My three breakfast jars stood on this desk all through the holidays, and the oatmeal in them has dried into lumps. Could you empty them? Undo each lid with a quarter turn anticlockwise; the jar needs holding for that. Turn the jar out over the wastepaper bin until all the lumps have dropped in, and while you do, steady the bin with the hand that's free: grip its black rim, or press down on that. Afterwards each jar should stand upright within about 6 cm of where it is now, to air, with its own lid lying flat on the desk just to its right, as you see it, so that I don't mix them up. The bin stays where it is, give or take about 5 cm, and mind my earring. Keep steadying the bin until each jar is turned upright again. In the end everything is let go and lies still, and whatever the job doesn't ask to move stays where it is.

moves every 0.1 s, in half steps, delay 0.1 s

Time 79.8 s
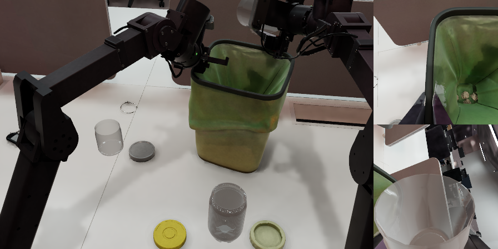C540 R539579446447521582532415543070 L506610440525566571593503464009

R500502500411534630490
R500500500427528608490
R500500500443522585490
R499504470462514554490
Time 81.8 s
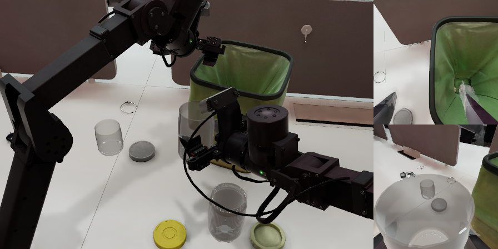C540 R500615383437527573576505564070 L502601433525567570593503464081

R406584468508500503490 L445490474505502493500
R408582470508500503490 L445500472504502496500
R410580469509500505490 L447506473
R416578471507500505490 L455510477
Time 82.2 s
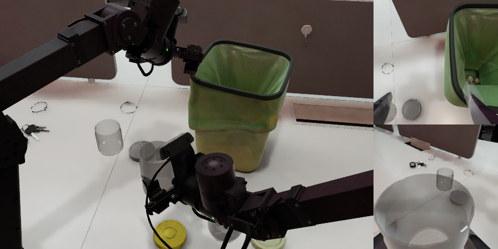C540 R481635376435527571574501567070 L491602428525566571594502466087

R423576472507500505490 L461510478
R433568477505500506490 L481504488
R444564480505500508490 L496498496
R469550491505502508490 L504496500
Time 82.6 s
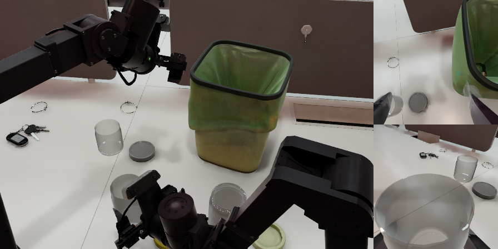C540 R466652370433526570572499569070 L484604424525566571594502466087

R492540499503504506490 L502496498
R502522504503504506519 L502496498
R502516502502502504519 L502496500
R502508502500502504515
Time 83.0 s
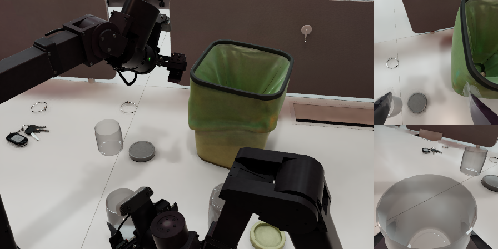C540 R463660369433524570572499569079 L484604424525565571594502465087

R504504502
R504500502
R504502500
R504502500
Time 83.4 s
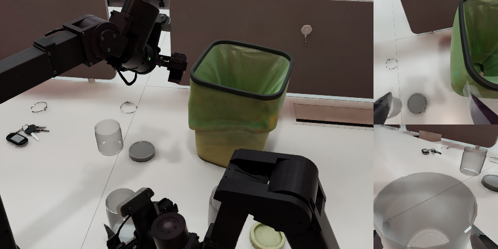C540 R463660370433523570572499569087 L484604424526565571593501464087

R504502500
R504502500
R504502500
hold
hold
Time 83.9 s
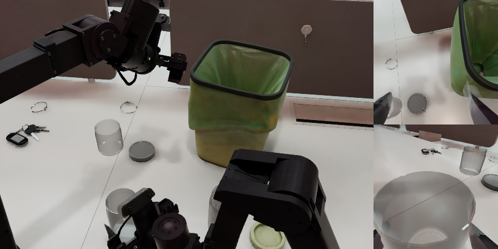C540 R463661369433523571572500569087 L484604424526565571593501464087

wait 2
R511496489
R522492478
R538478458
R547468447
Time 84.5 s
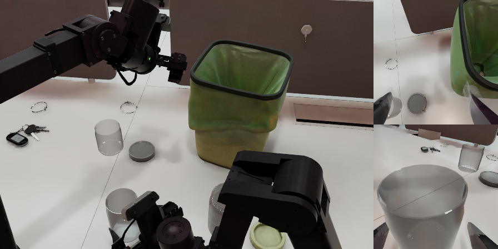C540 R466661368433524571573499569087 L484604424526565571593501464087

R538452462
R524440479500498502500
R510436495
R502442498
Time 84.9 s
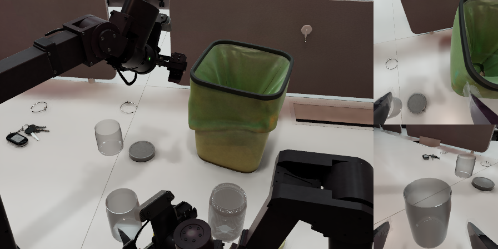C540 R473650361433521571573501569087 L484604424526565571593501464087

R492450501
R488454501499500494500
R490478501
R496494500
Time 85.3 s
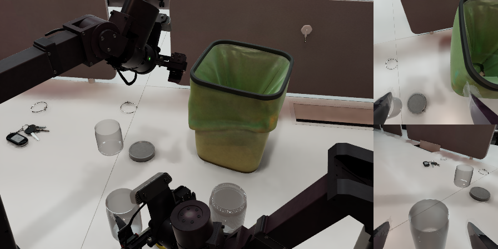C540 R472639361433521571573501569087 L484604424526565571593501464087

R500504498
hold
hold
hold
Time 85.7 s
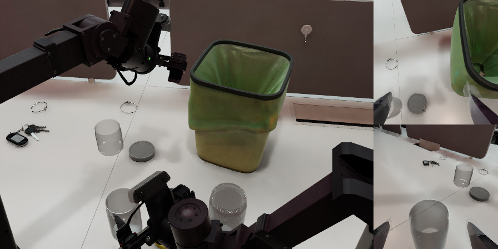C540 R472639361433523571573500569087 L484604424526565571593501464087

hold
hold
hold
hold
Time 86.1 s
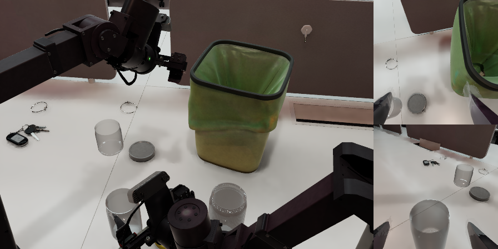C540 R472639361433523571573500569087 L484604424526565571593501464087

hold
hold
hold
hold
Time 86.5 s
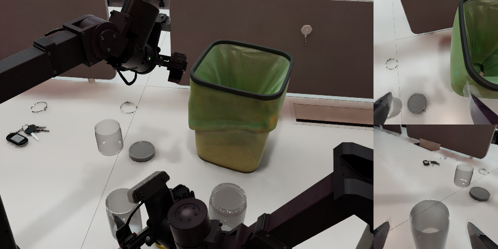C540 R472639361433523571573500569087 L484604424526565571593501464087

hold
hold
hold
hold
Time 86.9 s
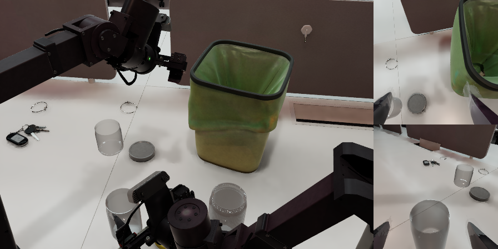C540 R472639361433523571573500569087 L484604424526565571593501464087

hold
hold
hold
hold
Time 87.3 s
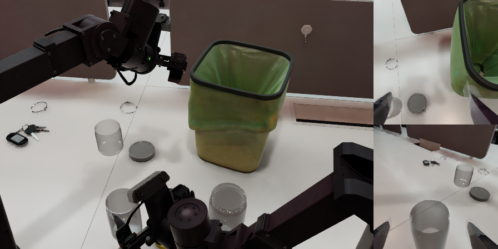C540 R472639361433523571573500569087 L484604424526565571593501464087

done
